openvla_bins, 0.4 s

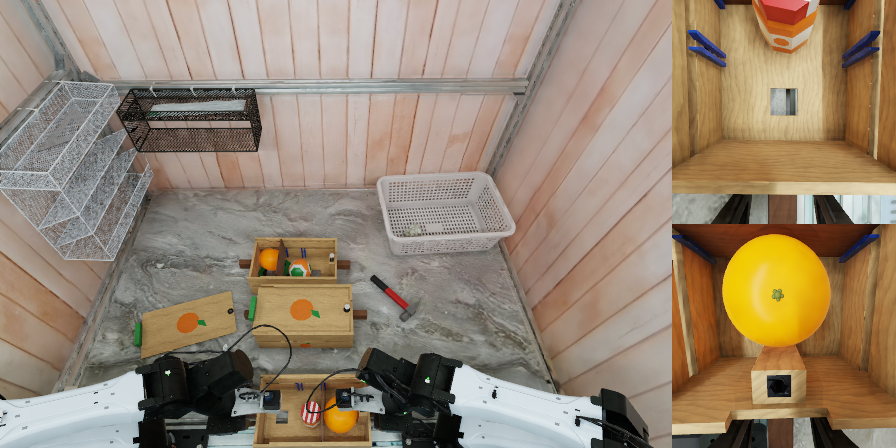R 89 391 749, -27 61 75, 0 -78 63, 41. L -181 394 748, 38 58 72, 1 77 -63, 41. Camera 882, 0 -63 -77

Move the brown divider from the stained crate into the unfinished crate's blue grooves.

128 128 128 128 128 129 0 128 128 128 128 129 128 0
